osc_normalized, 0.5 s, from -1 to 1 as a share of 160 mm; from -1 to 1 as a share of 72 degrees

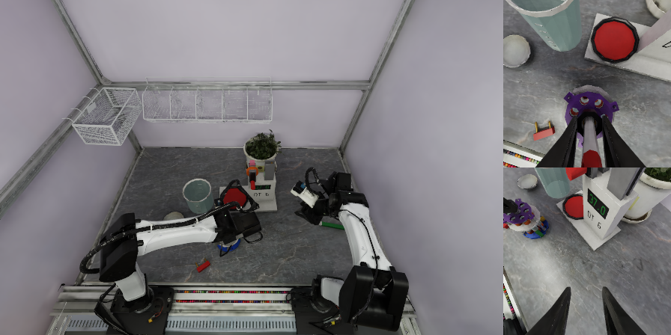R 270 -248 171, 38 53 -76, 82 -58 1, 44. L 214 29 115, 48 14 -86, 30 -95 2, 31. Camera -132 -64 886, 64 0 -77, 0 -100 0

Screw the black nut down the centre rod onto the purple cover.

[0.000, 0.000, 0.000, 0.000, 0.000, 0.000, 0.07, -0.027, 0.080, -0.044, -0.002, 0.022, -0.426, 1.00]
